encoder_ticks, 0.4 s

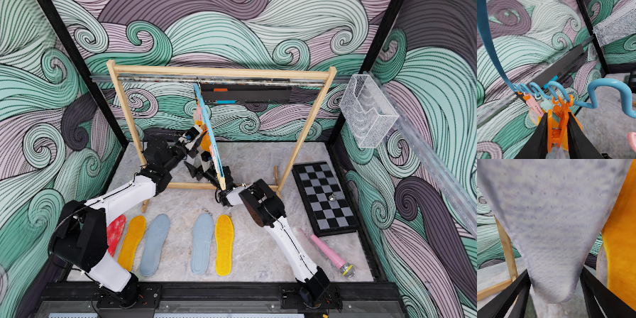R joints 38 149 94 70 -14 5, 495 141 158, 59 77 26, 80 -60 -2, 63. L joints -21 95 65 35 14 31, 467 75 342, 81 -59 9, -46 -71 -54, 25. Camera -129 -61 880, 65 0 -76, 0 -100 0
2477,3741,3117,2847,1888,2104,63,1813,3126,2785,2447,2212,2405,25

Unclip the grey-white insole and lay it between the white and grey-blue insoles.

2510,3640,2896,2911,1943,2107,60,1812,3125,2766,2460,2211,2397,23
